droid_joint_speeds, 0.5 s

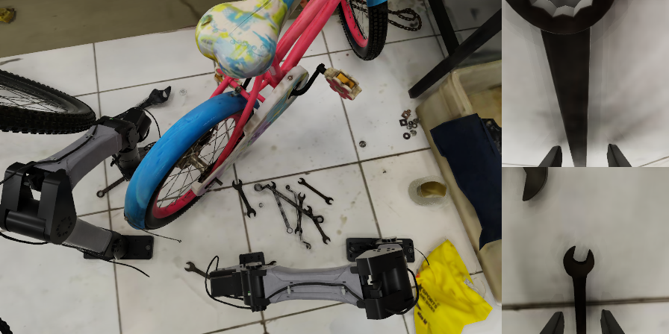R joints 98 118 86 -57 1 0, -54 -7 26, 0 1 -100, 99 14 0, 31. L joints -14 101 57 -61 -10 38, 225 370 17, -22 25 -95, -80 -61 2, 37. Camera 64 10 881, 21 -1 -98, 1 -100 1

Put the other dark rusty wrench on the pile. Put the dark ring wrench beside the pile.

[0.00, 0.01, 0.00, 0.00, 0.00, -0.01, 0.65, 0.00, 0.00, -0.02, 0.03, 0.00, 0.00, 0.61]
